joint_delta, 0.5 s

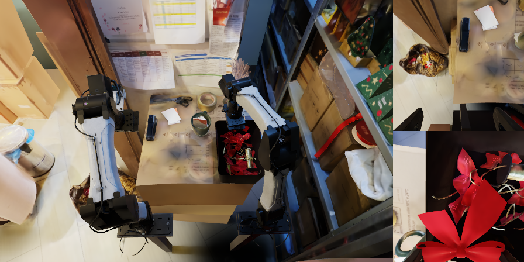R joints 18 110 102 -77 7 101, 366 -130 155, 11 -8 -99, -99 -12 -10, 70. L joints 12 77 96 -84 5 10, 270 274 301, 43 0 -90, 1 -100 0, 79. Camera -172 39 921, 55 -1 -83, -2 -100 0

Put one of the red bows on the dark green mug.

R549604680417479281497 L500500500500500500501
